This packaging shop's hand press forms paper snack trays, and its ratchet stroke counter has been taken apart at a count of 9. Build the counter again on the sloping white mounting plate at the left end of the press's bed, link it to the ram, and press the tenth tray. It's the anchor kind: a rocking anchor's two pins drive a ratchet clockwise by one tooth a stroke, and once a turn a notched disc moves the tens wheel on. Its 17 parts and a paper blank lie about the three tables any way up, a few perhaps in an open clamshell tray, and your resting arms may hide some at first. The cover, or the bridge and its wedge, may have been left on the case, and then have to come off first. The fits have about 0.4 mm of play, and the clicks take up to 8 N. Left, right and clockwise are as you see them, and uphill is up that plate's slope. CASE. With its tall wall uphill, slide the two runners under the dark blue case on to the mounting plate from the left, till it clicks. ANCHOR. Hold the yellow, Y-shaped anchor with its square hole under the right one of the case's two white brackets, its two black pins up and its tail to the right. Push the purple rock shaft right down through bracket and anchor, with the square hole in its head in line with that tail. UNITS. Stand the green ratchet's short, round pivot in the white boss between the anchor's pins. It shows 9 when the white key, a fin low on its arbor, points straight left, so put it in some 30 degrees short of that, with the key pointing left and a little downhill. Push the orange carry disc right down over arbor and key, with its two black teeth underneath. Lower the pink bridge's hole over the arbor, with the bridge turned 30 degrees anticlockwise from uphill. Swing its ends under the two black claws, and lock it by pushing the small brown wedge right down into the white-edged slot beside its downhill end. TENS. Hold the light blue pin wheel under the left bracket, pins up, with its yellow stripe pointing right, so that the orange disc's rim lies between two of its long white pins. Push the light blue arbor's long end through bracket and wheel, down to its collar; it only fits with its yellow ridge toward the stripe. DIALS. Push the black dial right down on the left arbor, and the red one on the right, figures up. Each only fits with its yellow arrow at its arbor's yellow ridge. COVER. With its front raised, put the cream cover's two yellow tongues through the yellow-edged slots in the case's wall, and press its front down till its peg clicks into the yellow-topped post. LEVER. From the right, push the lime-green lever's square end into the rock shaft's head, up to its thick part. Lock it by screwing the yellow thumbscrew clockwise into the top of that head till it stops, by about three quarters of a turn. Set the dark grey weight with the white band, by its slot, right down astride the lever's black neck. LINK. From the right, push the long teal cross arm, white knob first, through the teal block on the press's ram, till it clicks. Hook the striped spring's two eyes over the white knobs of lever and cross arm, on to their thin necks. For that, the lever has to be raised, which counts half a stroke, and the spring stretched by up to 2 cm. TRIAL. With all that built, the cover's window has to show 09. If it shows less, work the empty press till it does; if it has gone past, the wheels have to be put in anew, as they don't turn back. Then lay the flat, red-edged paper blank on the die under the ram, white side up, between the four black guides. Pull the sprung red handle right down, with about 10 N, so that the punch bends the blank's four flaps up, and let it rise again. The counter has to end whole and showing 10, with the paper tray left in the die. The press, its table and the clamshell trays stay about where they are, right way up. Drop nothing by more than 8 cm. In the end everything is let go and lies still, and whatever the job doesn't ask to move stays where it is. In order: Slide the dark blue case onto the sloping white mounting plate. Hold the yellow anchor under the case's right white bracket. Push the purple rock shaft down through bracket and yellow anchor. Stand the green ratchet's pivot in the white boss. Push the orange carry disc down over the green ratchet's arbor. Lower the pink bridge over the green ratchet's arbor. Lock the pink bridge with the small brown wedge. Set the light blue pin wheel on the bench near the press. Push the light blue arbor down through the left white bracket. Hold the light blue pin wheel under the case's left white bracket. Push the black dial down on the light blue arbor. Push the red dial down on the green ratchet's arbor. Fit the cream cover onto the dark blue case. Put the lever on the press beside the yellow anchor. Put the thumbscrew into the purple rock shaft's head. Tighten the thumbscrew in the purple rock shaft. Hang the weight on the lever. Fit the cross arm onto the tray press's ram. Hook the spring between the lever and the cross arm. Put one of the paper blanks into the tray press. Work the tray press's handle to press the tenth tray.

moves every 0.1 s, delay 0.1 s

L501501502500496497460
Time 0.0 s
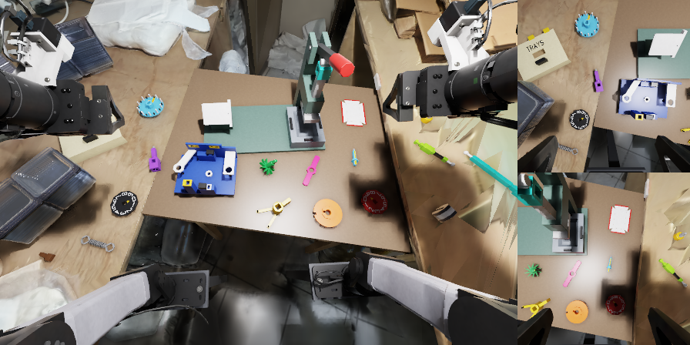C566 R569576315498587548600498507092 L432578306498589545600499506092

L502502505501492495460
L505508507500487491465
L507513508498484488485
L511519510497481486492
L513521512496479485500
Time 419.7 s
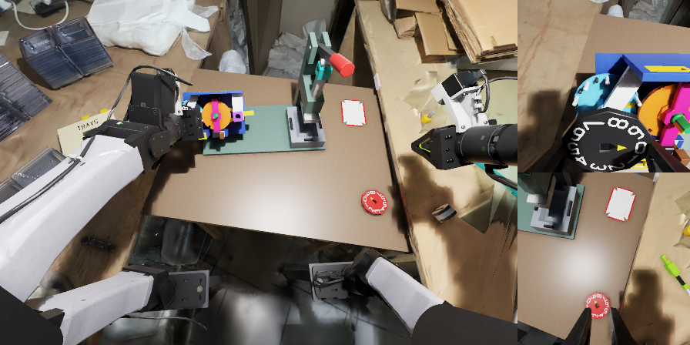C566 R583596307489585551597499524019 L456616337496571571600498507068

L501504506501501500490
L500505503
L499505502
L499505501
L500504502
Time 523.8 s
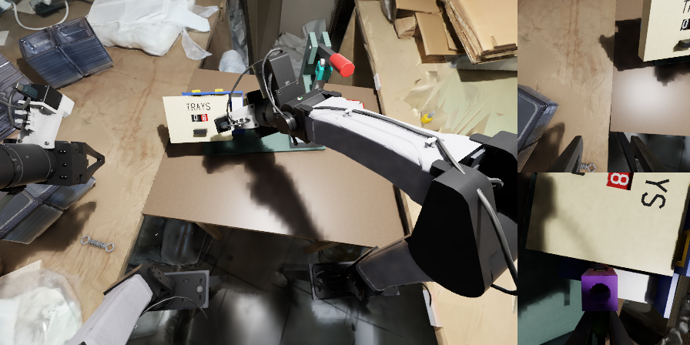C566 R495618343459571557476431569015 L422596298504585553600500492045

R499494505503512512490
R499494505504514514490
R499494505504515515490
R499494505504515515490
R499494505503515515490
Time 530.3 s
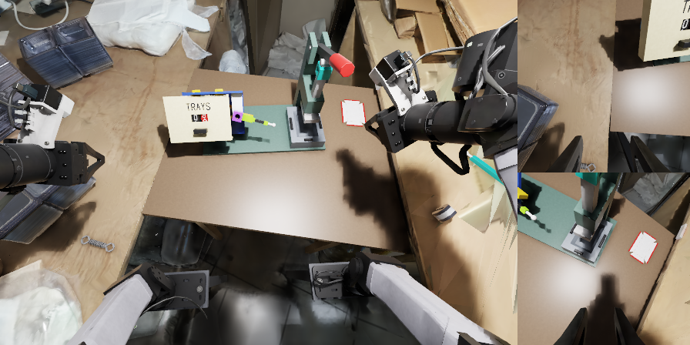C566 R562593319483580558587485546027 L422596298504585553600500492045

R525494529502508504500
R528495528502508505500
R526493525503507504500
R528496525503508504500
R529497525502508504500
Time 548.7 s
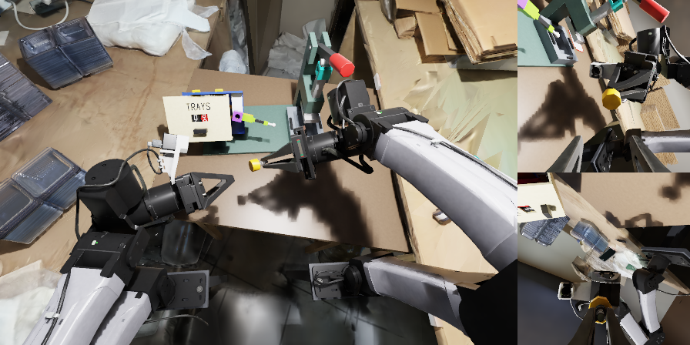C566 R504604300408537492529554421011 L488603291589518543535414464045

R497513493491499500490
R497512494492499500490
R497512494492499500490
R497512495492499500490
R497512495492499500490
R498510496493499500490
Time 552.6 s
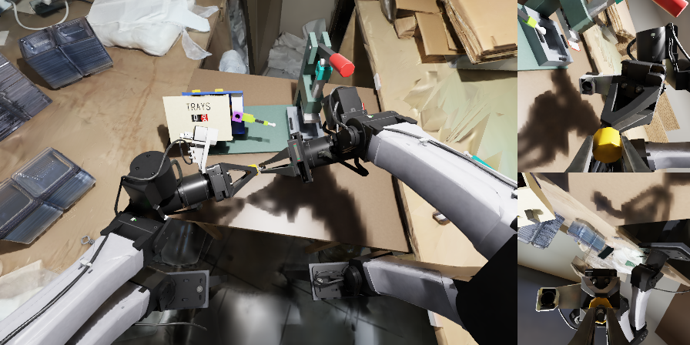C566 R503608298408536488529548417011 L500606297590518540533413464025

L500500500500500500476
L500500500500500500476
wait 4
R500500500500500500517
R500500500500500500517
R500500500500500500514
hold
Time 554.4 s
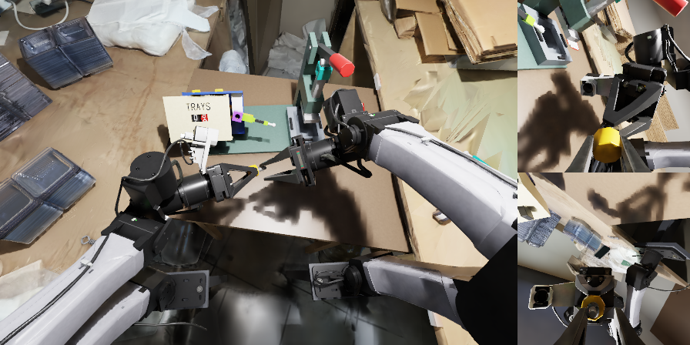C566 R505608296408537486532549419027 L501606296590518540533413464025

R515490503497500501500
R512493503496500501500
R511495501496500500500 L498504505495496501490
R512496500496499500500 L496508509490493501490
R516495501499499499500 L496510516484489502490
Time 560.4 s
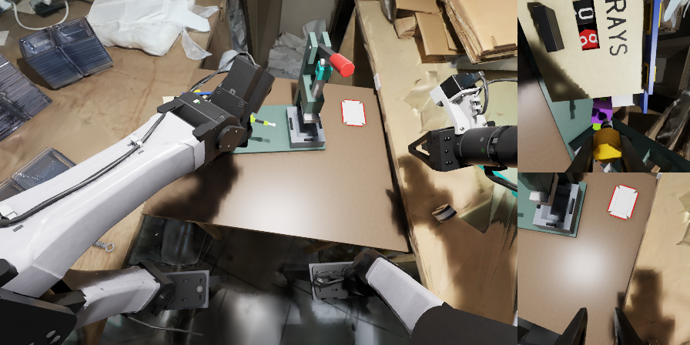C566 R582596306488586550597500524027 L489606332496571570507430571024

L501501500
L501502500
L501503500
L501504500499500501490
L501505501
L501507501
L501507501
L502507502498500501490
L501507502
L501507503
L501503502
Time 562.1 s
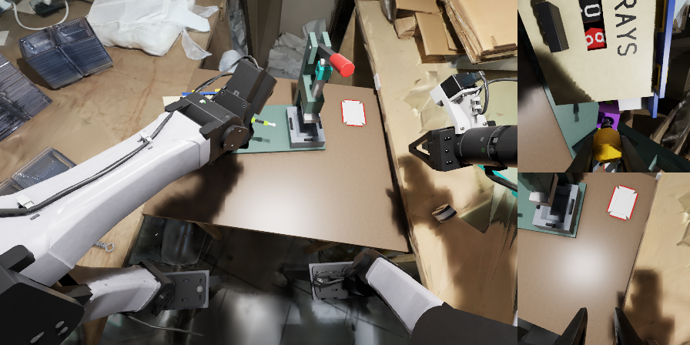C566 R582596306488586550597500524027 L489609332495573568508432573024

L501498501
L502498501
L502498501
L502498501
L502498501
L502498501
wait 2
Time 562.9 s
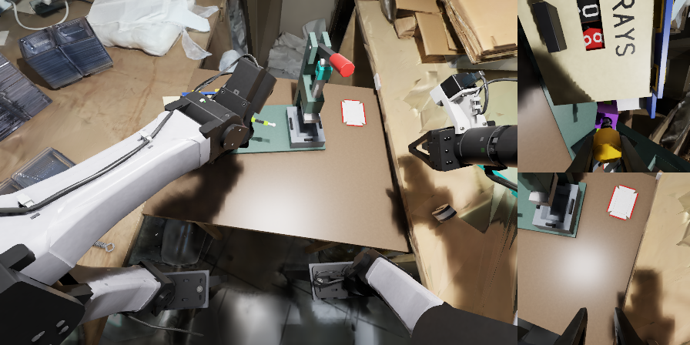C566 R582596306488586550597500524027 L489608333495573568508432573024

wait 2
L501501500
L501502501
L501503502499500500490
L501504503
L501503504
L500503504499500500490
L500502504
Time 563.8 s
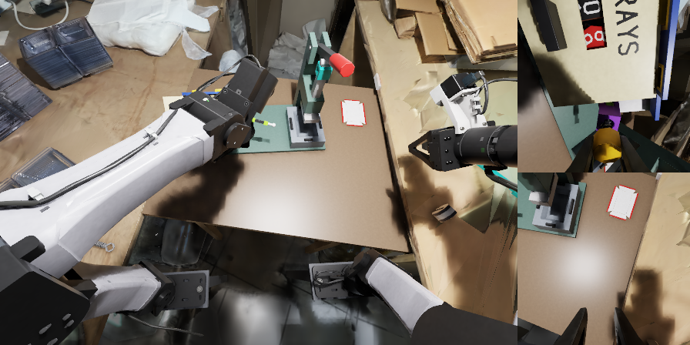C566 R582596306488586550597500524027 L489610333494573568508433574024

L500502504500499500490
L500502502
hold
hold
hold
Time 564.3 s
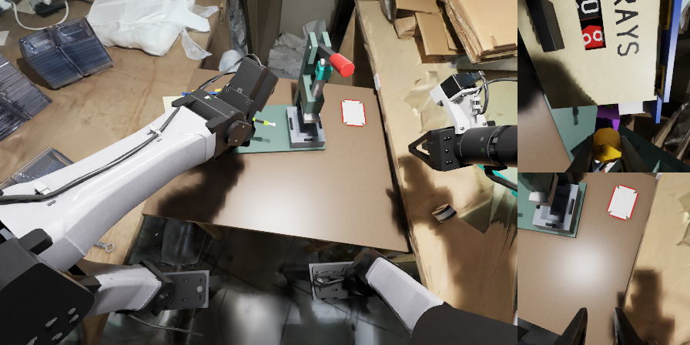C566 R582596306488586550597500524027 L489610334494574567508433574024

L502498503502501499490
L503496505504501498490
L503497505505502498490
L503497504506503498490
L503498503506503497490
L502498502506503498490
L502498501505503498490
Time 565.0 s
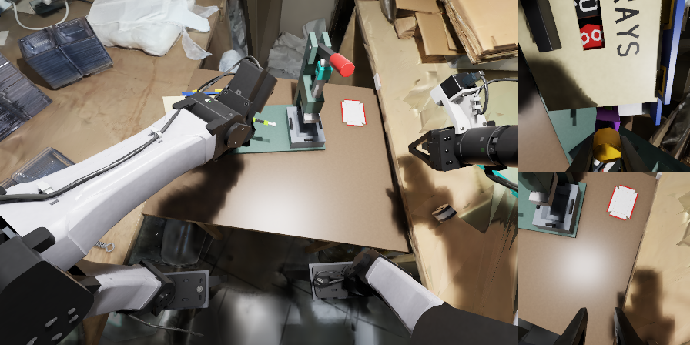C566 R582596306488586550597500524027 L489611335494572569508432573024

L501499501504503498490
L500500501503502499490
L499501500502501500490
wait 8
L499501500502509508506
L499501500501517516500
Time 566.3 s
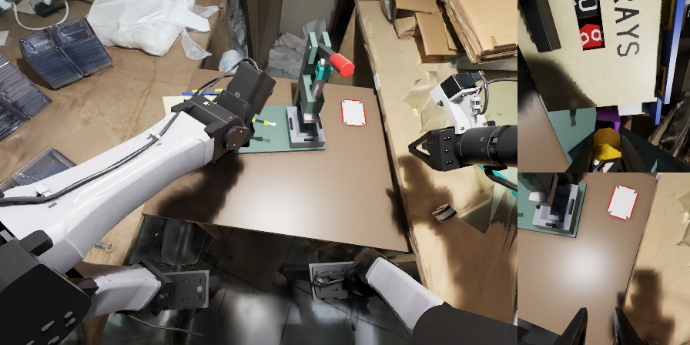C566 R582596306488586550597500524027 L489611335495572570508431572024

L499501500501531530500
L499500499500543542500
L499500498499551550500
L499499498499555554500
L499499498499557556500
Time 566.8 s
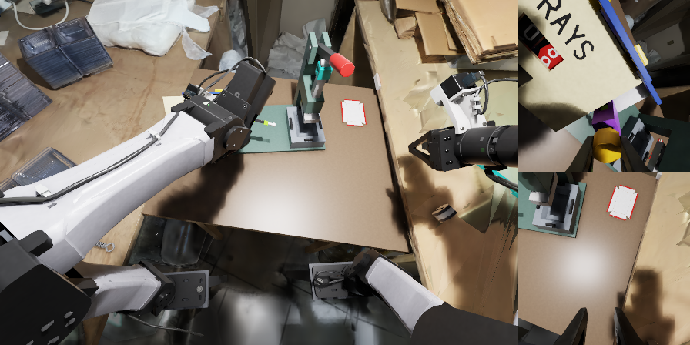C566 R582596306488586550597500524027 L490611335495572570560447559025

L499499497499558557500
L499499497499558558500
L499499497499558558500
L499499496499558558500
L499500498499559558500
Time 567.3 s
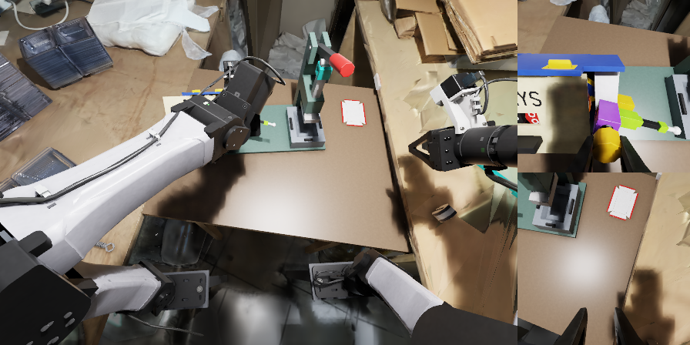C566 R582596306488586550597500524027 L490611335495571570600506501025

L499500498499559559500
L499501499499559559500
L499502500499558558500
L499502500499558558500
L499503501499558558500
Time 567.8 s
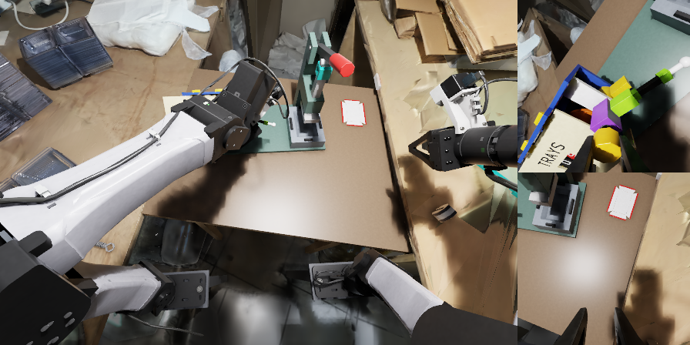C566 R582596306488586550597500524027 L490611335495571570552561441025

L499504503499558558500
L498505504499557558500
L498506505499557558500
L498507506499550550500
L498506505500542542500
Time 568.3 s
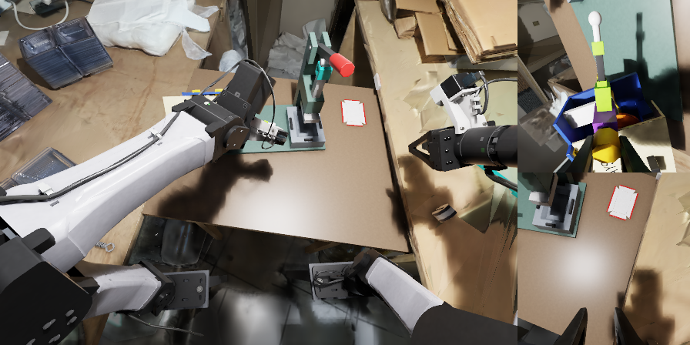C566 R582596306488586550597500524027 L490612335496572569460562433025

L498505504501528528500
L498505504501516516500
L498504504501508508500
L498504504502504504500
L500500500500500500500
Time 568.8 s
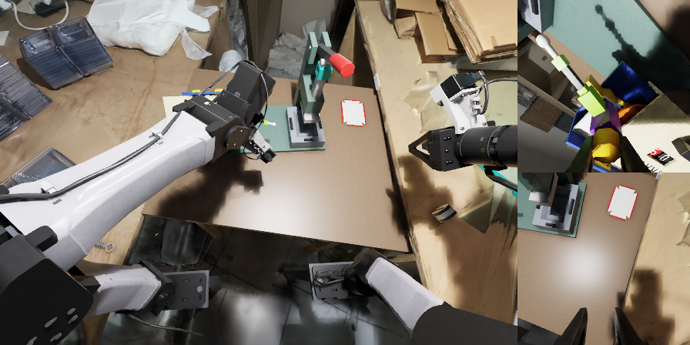C566 R582596306488586550597500524027 L490612335496572569427545449025

L500500500500500500500
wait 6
L500499499
L500498498
L500498498500500500518
L500498498500500500518
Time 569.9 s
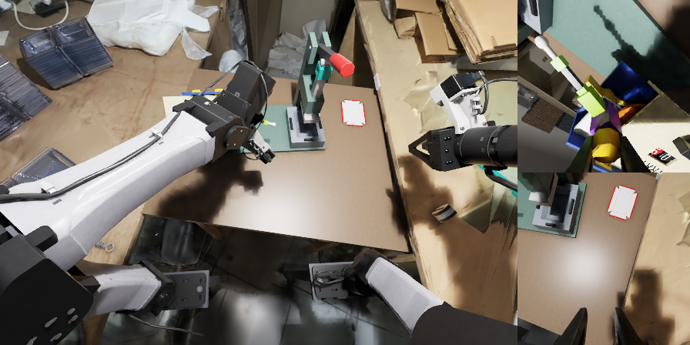C566 R582596306488586550597500524027 L490612335496572569426544449027

L500498498500500500512
L500498498
L500498499
L500498499
L500498499500492492500
L500498499501484484500
L500498499501469469500
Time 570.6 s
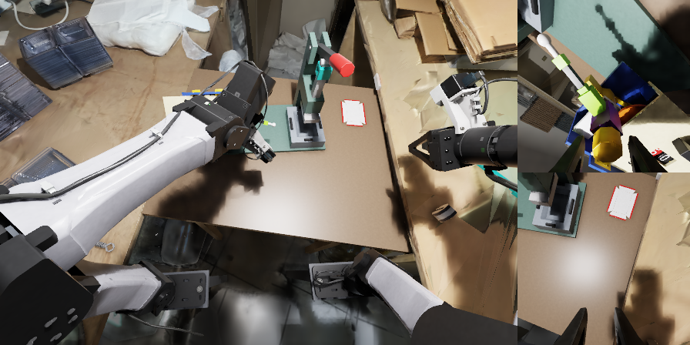C566 R582596306488586550597500524027 L490612335496572569429547447042

L500499499502458458500
L500498499502450450500
L500498499502446445500
L500498499502444443500
L500498499502443442500
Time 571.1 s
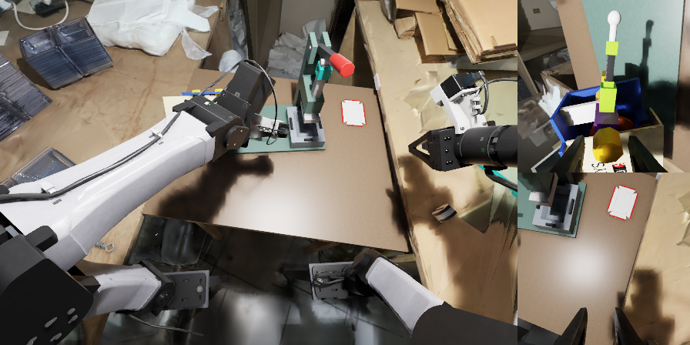C566 R582596306488586550597500524027 L490612335496572569493569428042

L499498499502442442500
L499498499502442441500
L499498499502441441500
L499498499502441441500
L499498499502441441500
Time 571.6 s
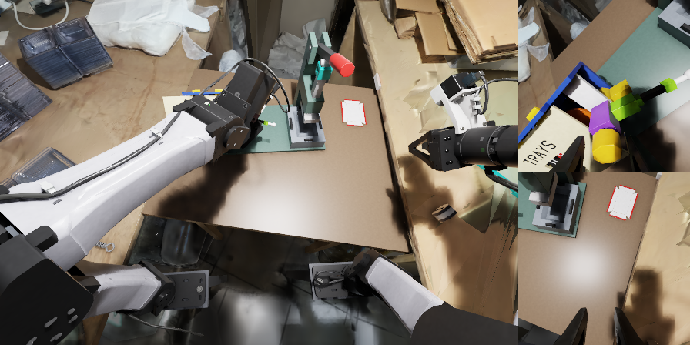C566 R582596306488586550597500524027 L490612336496572569578546457042

L499498499502442441500
L499499499502450449500
L499499498502458457500
L499499498501472471500
L499499498501483483500
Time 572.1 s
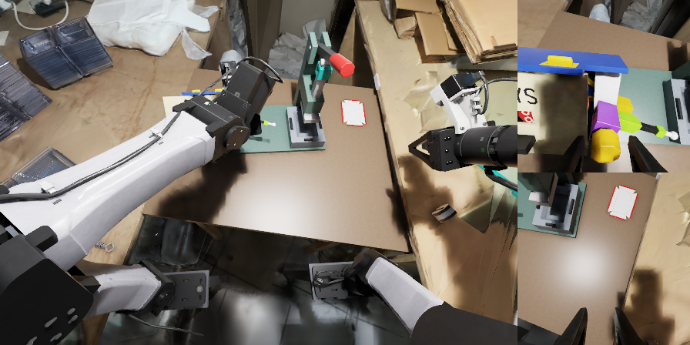C566 R582596306488586550597500524027 L490611336496572570598490516042

L499499498500491491500
L499499498500495495500
L499499498500497497500
L499499498
L499499498
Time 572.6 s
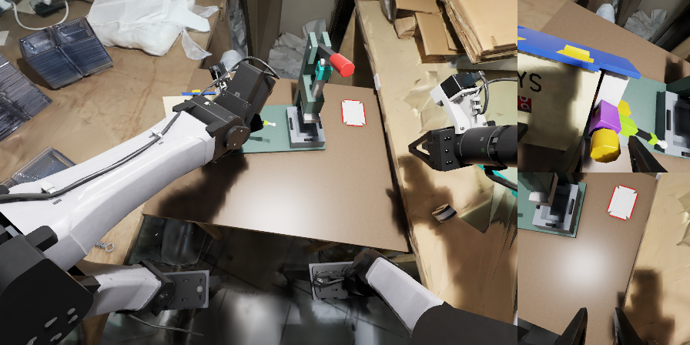C566 R582596306488586550597500524027 L490611336496572570594479527042

L499499498
L499499498
L499499498
L499499498
L499499499
L499499499
L499499499
L499499499
L499499499
L499499499
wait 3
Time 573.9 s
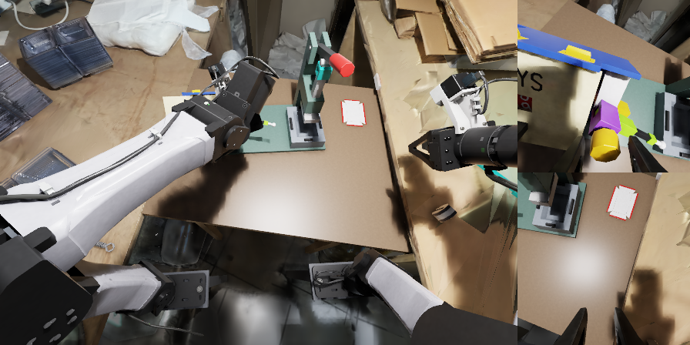C566 R582596306488586550597500524027 L490611336496571570594478528042

hold
hold
L500500499500501501495
L500500500500501501495
L500500500500501501493
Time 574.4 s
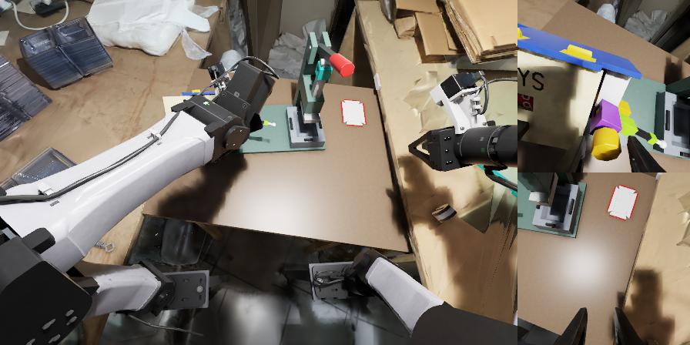C566 R582596306488586550597500524027 L490611335496572570594478528039

L500501500500500501493
L500501500500500500493
L500501500500500500493
L500501500500500500493
L500501500500500500493
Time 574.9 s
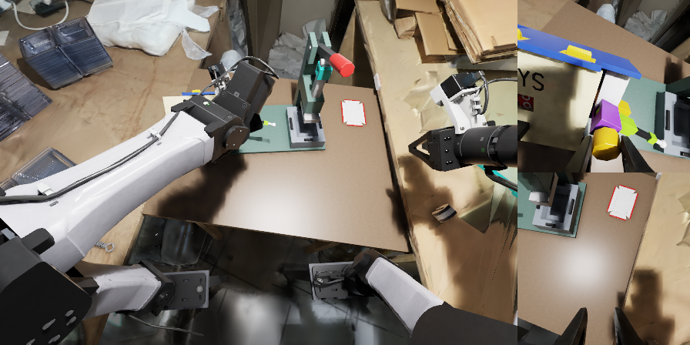C566 R582596306488586550597500524027 L490611335496572570594479527027

L500501500500500500493
L500501500500500500495
L500501500500500500495
L500501500500500500506
hold
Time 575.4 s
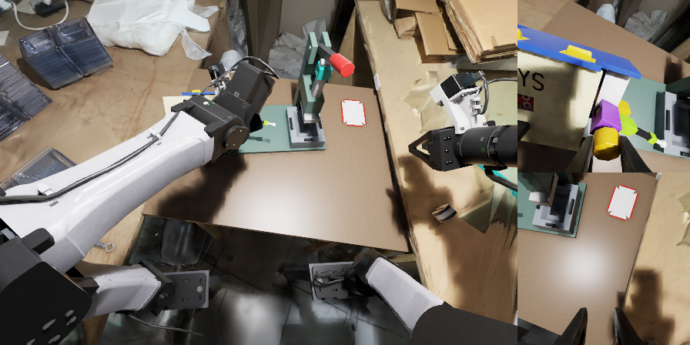C566 R582596306488586550597500524027 L490611335496572570594479527025

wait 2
L500500500500506506500
L500501500500511511500
L500501501499521521500
L500502502499529529500
L500503503499535535500
L500504504498538538500
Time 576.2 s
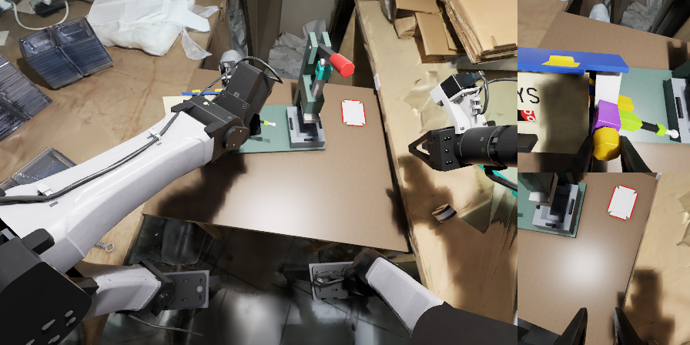C566 R582596306488586550597500524027 L490611335496572570600498508025

L500505505498539539500
L500506506498540540500
L500507507498540540500
L500508508498540540500
L500509509499540540500
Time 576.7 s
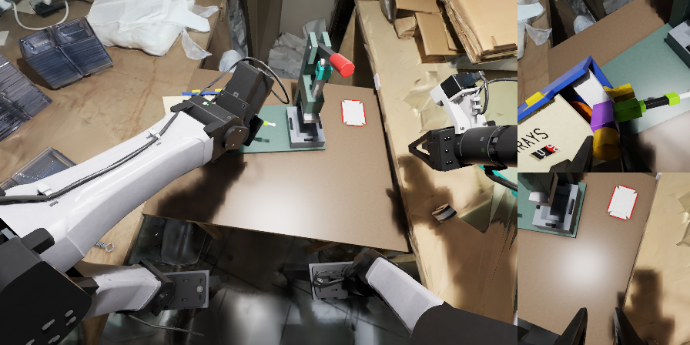C566 R582596306488586550597500524027 L490611335496572569582542461025

L500510510499540540500
L500510511499539540500
L500510511498539540500
L500510511499539541500
L500510511499539541500
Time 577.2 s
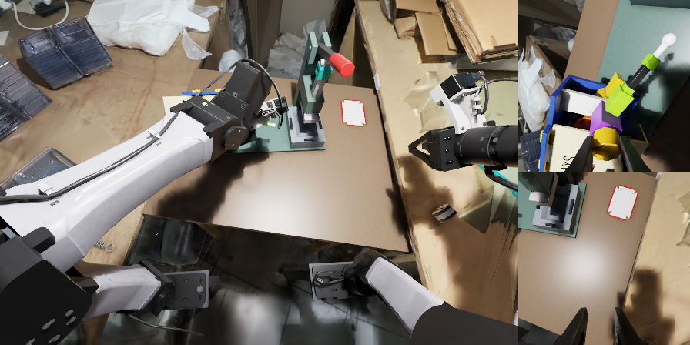C566 R582596306488586550597500524027 L490612335497572569527567431025

L500510511499539541500
L500510511499539540500
L500510511499539540500
L500510511499539541500
L500511511499533536500
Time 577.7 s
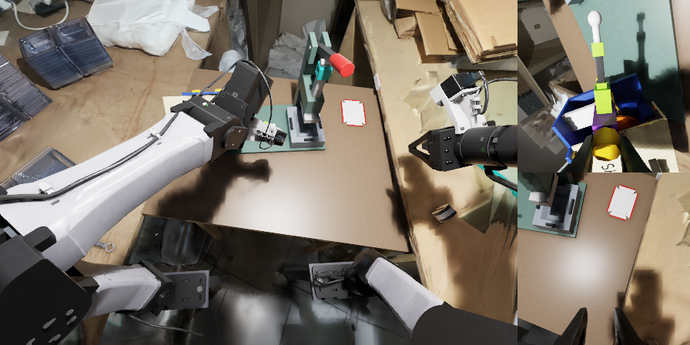C566 R582596306488586550597500524027 L490612336497572569460563433025

L500500500500500500500
L500500500500500500500
L500500500500497498500
hold
hold
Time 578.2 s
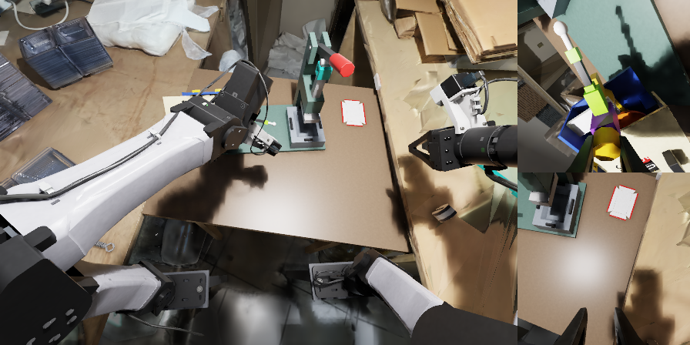C566 R582596306488586550597500524027 L490612336497572569444556439024

L499501501500500500517
L499501501500500500517
L500501500500500500510
hold
hold
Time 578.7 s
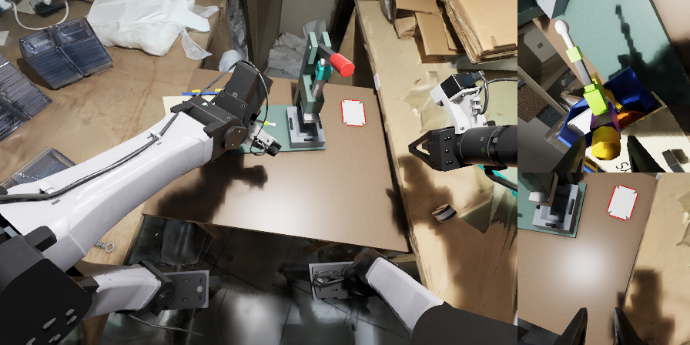C566 R582596306488586550597500524027 L490612336497572569443556439040

hold
R503503496498498498533 L498501497499499501500
R507506493496495496533 L495500494498498501500
R514510489494493493517 L495496488497498501500
R521513485491493491500 L495493483496497501500
R526515480489492490500 L493487480496496497500
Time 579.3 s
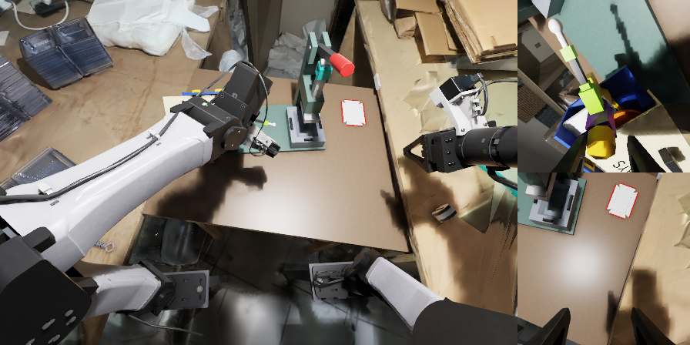C566 R585597306489587549596497528059 L488612334495573568443554438040

R529517477487492490500 L493484478496494494500
R530517475486491491500 L486485481494491490500
R528516474486491492500 L481487485493488487500
R525514473486491493500 L475491491493485483500
R522513472486491494500 L470492495493482481500
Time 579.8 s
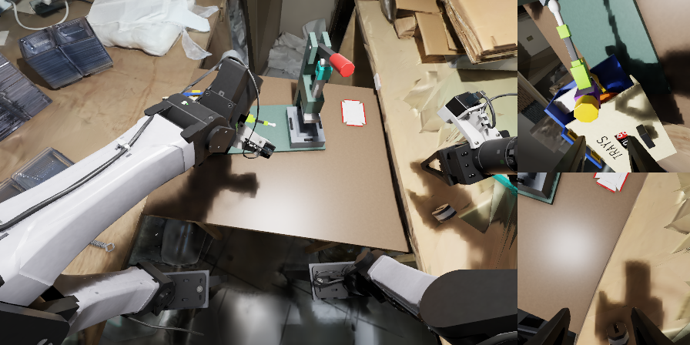C566 R597603301495592538593490536059 L482608329494576565453555431040

R519513471487491495500 L469493496493481480500
R517513471487492497500 L471494494493481480500
R515512471487492498500 L473494492493482480500
R513512471487492499500 L474493490494482479500
R511510472487492500500 L475492489495481479500
